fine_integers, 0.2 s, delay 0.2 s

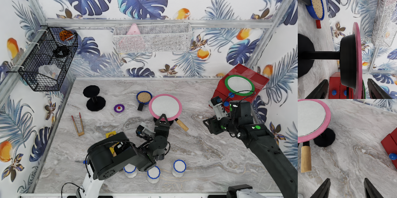R 309 -229 186, 64 29 -71, 41 -91 0, 55. L 344 -20 133, 98 -18 -2, 1 -2 100, 66. Camera -116 58 874, 62 -1 -78, -1 -100 1
30949,-22934,18623,-27029,-5811,-11066,5532,34392,-2017,13340,13122,10767,10746,6556

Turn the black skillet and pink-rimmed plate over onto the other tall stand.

30978,-22933,18615,-27043,-5783,-11077,5604,35993,-2509,13562,12927,10783,10649,6616
